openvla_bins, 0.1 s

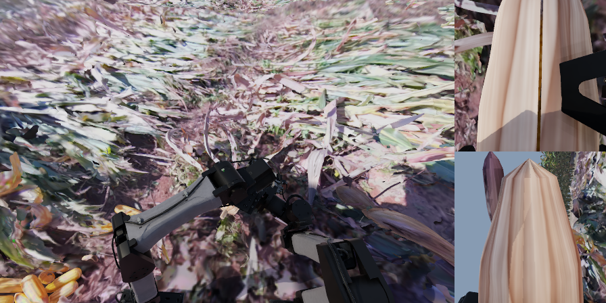R 66 116 712, -81 -54 23, -19 61 77, 58. L 32 135 678, 5 19 98, 87 48 -14, 82. Camera 1023, -1 -71 -71

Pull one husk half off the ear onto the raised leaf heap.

128 128 128 128 129 128 139 128 126 117 129 133 126 250
